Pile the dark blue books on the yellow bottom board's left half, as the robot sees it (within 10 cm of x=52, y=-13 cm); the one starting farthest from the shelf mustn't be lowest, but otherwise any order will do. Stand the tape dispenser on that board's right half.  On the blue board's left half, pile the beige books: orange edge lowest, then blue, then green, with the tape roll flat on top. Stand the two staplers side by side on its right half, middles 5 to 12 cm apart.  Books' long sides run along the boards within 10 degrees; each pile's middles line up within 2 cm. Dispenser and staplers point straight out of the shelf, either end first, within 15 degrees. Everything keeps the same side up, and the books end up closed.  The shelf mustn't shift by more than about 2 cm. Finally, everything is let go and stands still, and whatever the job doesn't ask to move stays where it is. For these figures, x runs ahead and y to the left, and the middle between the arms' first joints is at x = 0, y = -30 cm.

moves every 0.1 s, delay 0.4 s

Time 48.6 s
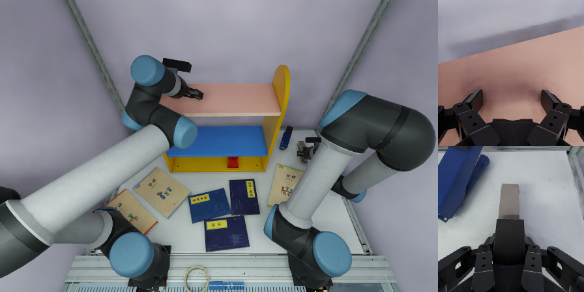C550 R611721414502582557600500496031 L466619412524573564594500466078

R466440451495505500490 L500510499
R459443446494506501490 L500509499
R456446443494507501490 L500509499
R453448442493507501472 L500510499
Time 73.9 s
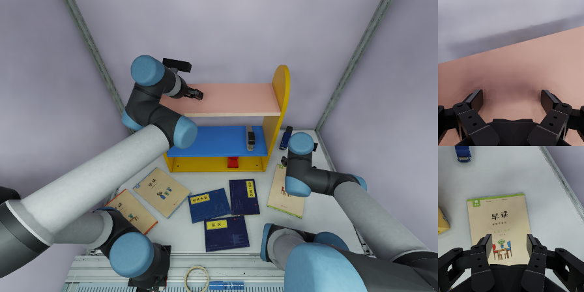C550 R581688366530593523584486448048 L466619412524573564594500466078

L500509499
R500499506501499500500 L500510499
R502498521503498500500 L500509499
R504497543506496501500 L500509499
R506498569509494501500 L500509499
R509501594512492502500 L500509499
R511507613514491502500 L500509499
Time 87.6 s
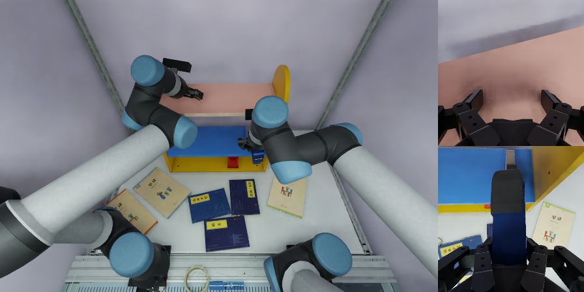C550 R527641360507593537600494496032 L466619412524573564594500466078

L500509499
L500509499
L500509499
R499501502501500501490 L500509499
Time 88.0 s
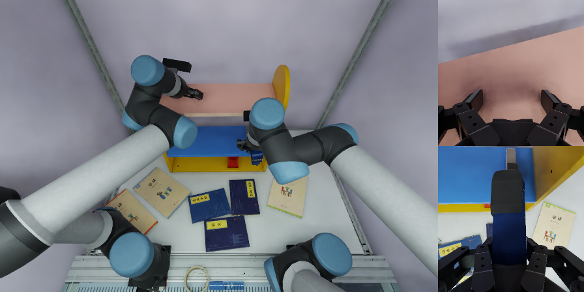C550 R526643360507593537600494496032 L466619412524573564594500466078

R495507507502499501490 L500509499
R490516514504499501490 L500509499
R484527522506499501490 L500509499
R478538528508498502490 L500509499
R474547531510498502490 L500509499
R471553530511498503490 L500509499
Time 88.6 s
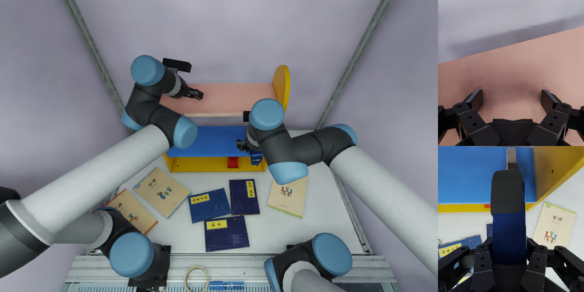C550 R526644361507592538600494496032 L466619412524573564594500466078

R471556526512498503490 L500510499
R472556521512498503490 L500509499
R475553515512498503490 L500509499
R478547509510498503490 L500509499
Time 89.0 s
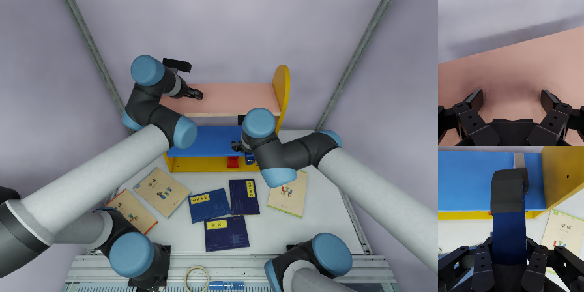C550 R520653368505590544600496497032 L466619412524573564594500466078

R482539505509498503490 L500509499
R487529502506499502490 L500510499
R492519501504499502490 L500510499
R496511500 L500509499
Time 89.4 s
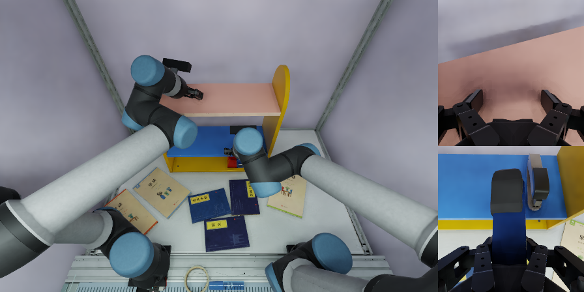C550 R514666373502585553600498499032 L466619412524573564594500466078

R498505500 L500509499
R499502500 L500509499
L500509499
L500509499
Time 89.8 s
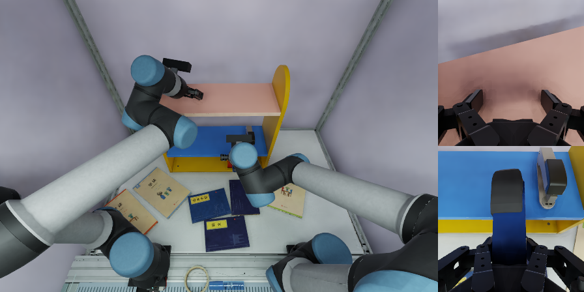C550 R511673374500582557600500500032 L466619412524573564594500466078

L500509499
L500509499
L500509499
R500501506 L500509499
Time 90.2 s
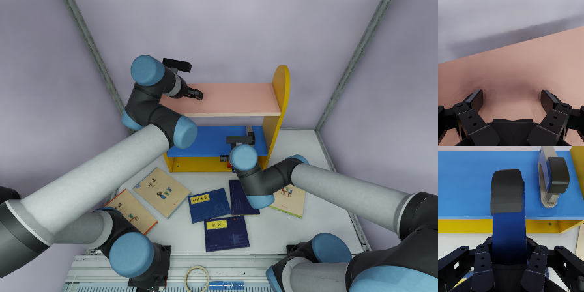C550 R511674374500582557600501500032 L466619412524573564594500466078

R500502512 L500509499
R500503517 L500509499
R500503522 L500509499
R500503525 L500509499
R500503526 L500509499
R500503527 L500510499
R500502527 L500510499
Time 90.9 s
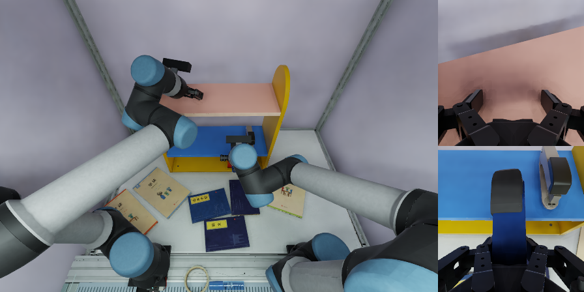C550 R511675376500582557600501500032 L466619412524573564594500466078

R500501521 L500509499
R500501521 L500509499
R500501522 L500510499
R500501524 L500509499
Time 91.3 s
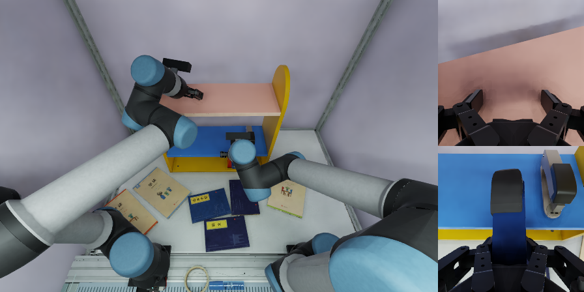C550 R511676382500582557600500500032 L466619412524573564594500466078

R500501525 L500509499
R500501526 L500509499
R500502527 L500509499
R500502527 L500509499
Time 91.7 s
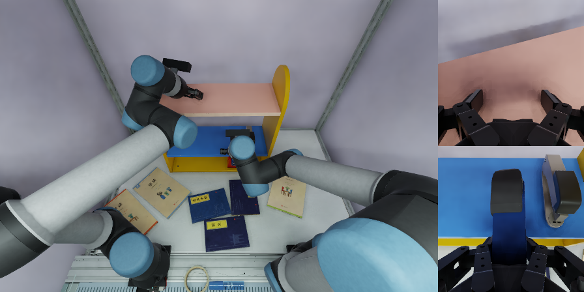C550 R511677386500582557600500500032 L466619412524573564594500466078

R500502527 L500510499
R500501527 L500509499
R500500526 L500509499
R500499525 L500509499
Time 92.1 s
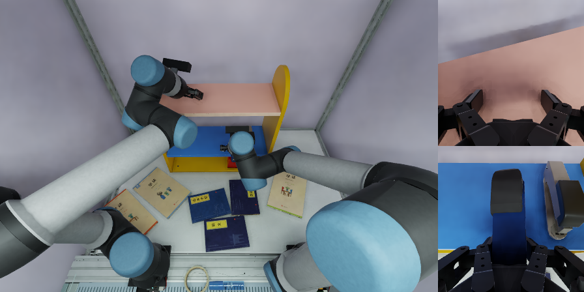C550 R511678392500582557600501500032 L466619412524573564594500466078

R500498524 L500509499
R500498522 L500509499
R500498520 L500509499
R500498518 L500509499
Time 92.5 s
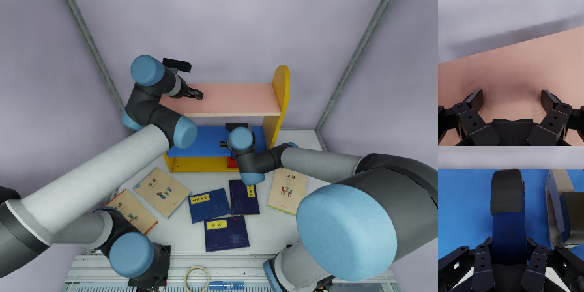C550 R511679397500582557600501500032 L466619412524573564594500466078

R500498517 L500509499
R500498516 L500509499
R500498514 L500509499
R500498513 L500509499
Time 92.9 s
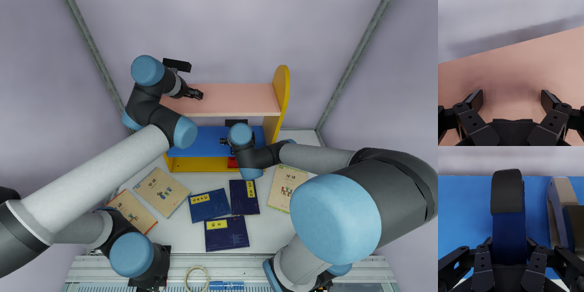C550 R511679402500582557600501500032 L466619412524573564594500466078

R500497512 L500509499
R500497511 L500509499
R501497510 L500509499
R501498509 L500509499
